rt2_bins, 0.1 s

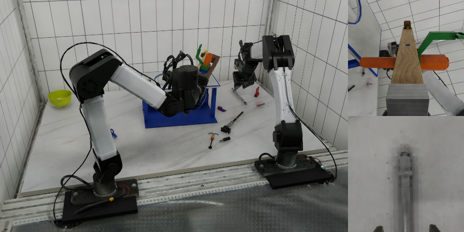R 555 -370 53, 50 0 -86, 0 -100 0, 39. L 219 -57 263, 86 -50 0, -13 -22 97, 24. Camera -759 259 685, 85 -19 -49, -22 -98 0

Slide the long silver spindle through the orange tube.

0 130 128 123 128 128 128 143 128 128 128 128 128 128 255
